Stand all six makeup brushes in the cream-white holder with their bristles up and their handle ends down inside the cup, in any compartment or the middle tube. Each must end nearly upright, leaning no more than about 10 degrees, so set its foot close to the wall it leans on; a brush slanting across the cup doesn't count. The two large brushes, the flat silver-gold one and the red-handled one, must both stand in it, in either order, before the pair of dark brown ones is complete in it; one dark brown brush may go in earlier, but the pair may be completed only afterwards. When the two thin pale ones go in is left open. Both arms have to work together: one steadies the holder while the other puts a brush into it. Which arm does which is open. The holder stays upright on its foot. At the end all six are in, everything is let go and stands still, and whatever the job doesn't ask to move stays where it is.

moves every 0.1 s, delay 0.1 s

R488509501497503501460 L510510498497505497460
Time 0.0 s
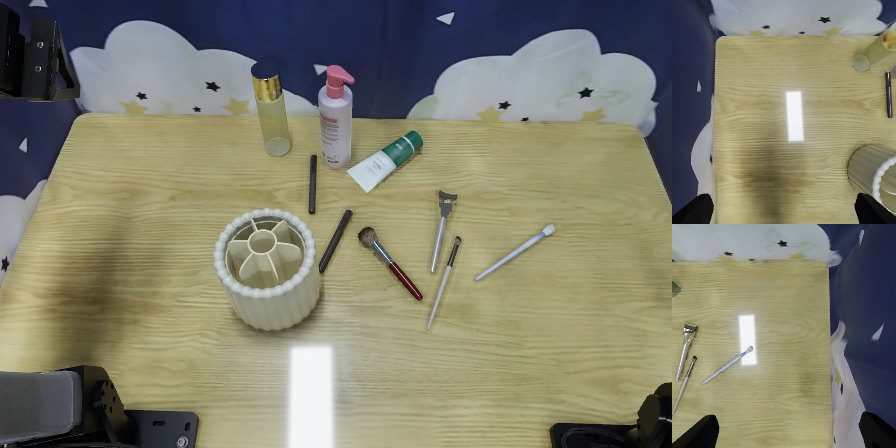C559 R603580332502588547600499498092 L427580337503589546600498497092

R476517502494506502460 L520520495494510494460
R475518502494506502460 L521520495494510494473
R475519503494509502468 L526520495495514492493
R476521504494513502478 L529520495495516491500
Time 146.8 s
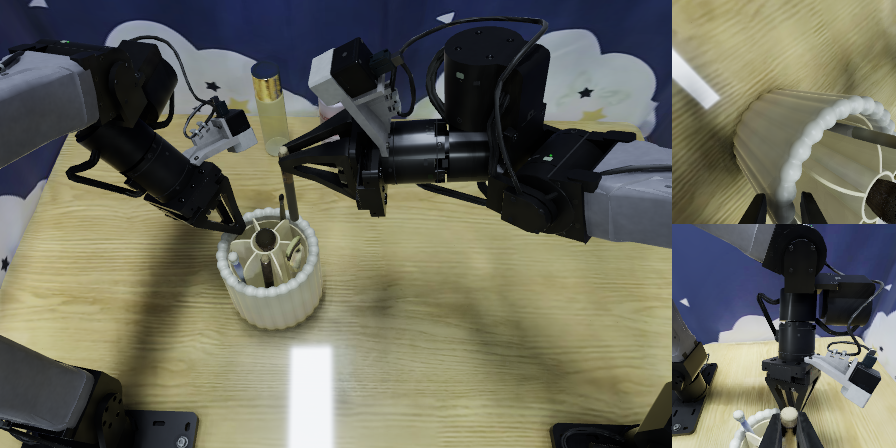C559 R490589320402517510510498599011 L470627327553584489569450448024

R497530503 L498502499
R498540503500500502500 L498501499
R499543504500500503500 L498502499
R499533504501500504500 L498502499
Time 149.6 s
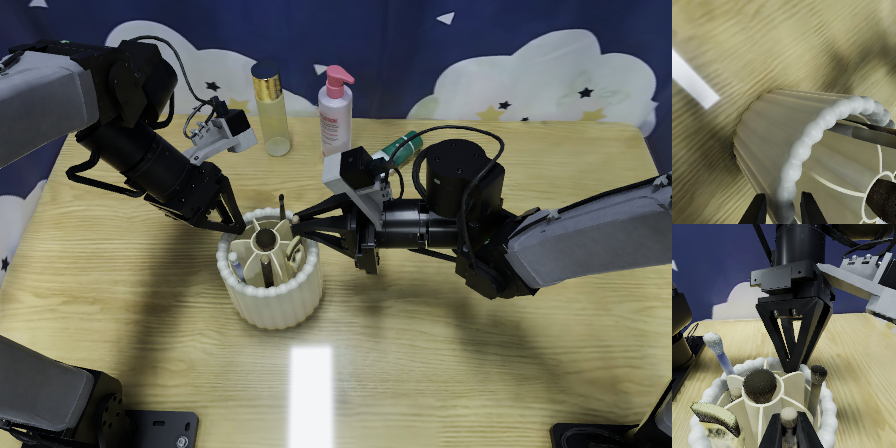C559 R490619321401513509509499600011 L470627327553584489569450448024

L498502499
R500501501500501500514 L498502499
R500501501500501500510 L498501499
R500501501500501500505 L498501499
L498502499
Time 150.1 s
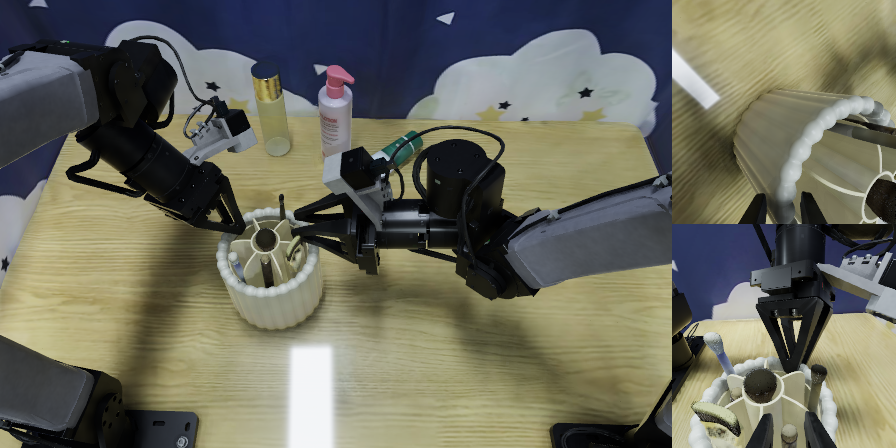C559 R490619321401513509509499600021 L470627327553584489569450448024

L498502499
L498502499
L498502499
R506498500 L498501499
R512495500 L498501499
R523487499 L498502499499499502520
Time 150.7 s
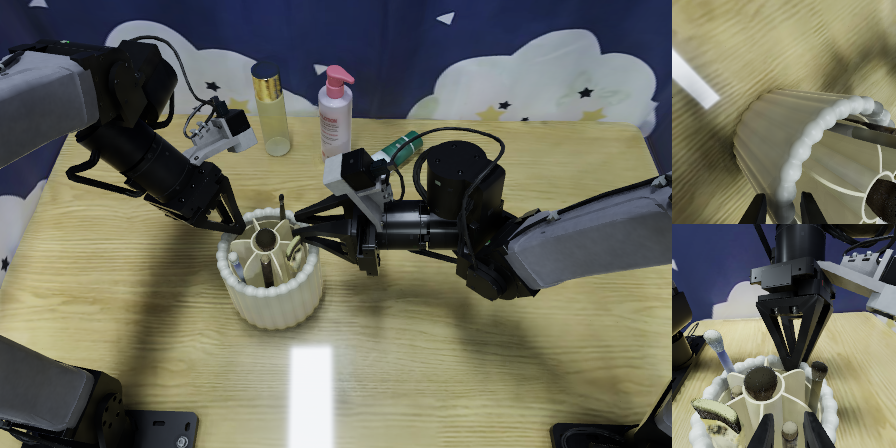C559 R491620321401514509509500600021 L470627327553584489569450448024

R531475497 L498502499499499502520
R537466493503498502500 L499500501499499501513
R539468489502496501500 L500496504
R534479487500495499500 L501495504
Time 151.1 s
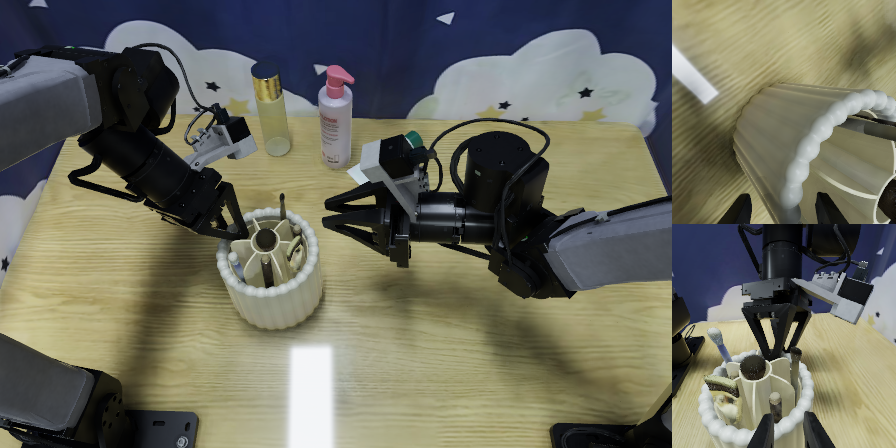C559 R501614322402512514514500599021 L469629325552584487569449449043

R535488485499495497500 L498491504
R537492484499494497500 L496487505
R538492484499494497500 L494485505
R525495485499494498500 L490478504
